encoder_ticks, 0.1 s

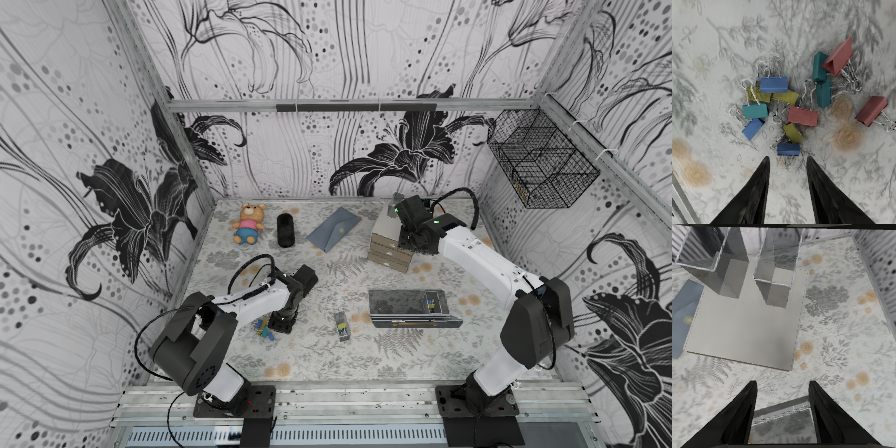R joints 26 96 83 -50 23 36, 389 -188 191, 54 -17 -82, -26 -96 2, 54. L joints -33 89 47 -51 -11 -113, 205 214 39, 8 22 -97, 98 -20 4, 37. Camera -123 51 882, 64 0 -76, -1 -100 0
2339,3146,2990,1476,2306,2454,54,1669,3058,2577,1471,1922,767,37

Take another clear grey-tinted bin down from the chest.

2362,3252,3168,1393,2395,2532,59,1669,3056,2577,1471,1922,767,37
